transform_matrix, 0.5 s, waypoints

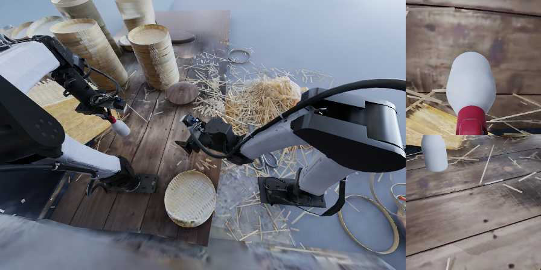R 189 116 98, 39 87 -30, 91 -41 0, 87. L 223 421 152, -2 0 -100, -100 0 2, 14. Camera -75 3 564, 49 6 -87, 7 -100 -3
right matrix: 0.120 0.914 0.387 0.189 0.280 -0.406 0.870 0.116 0.952 0.004 -0.305 0.098; gripper: 0.087
left matrix: -0.002 -1.000 -0.020 0.223 -1.000 0.002 0.003 0.421 -0.003 0.020 -1.000 0.152; gripper: 0.014

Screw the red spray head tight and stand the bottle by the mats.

right matrix: 0.140 0.884 0.447 0.199 0.256 -0.468 0.846 0.109 0.956 -0.004 -0.292 0.104; gripper: 0.088
left matrix: 0.085 -0.996 -0.011 0.221 -0.996 -0.085 -0.007 0.431 0.006 0.012 -1.000 0.137; gripper: 0.000
